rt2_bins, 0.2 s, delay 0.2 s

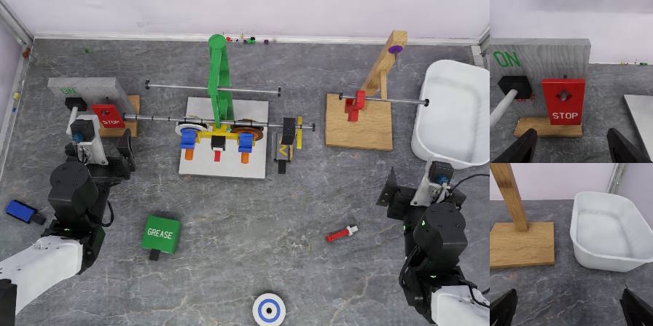R 374 -327 98, 90 -21 -38, -19 -98 8, 92. L 441 283 115, 96 2 -29, 2 -100 2, 70. Camera 142 2 817, 33 1 -94, 3 -100 0

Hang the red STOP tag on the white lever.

0 128 128 128 128 128 128 0 140 131 126 129 128 130 61
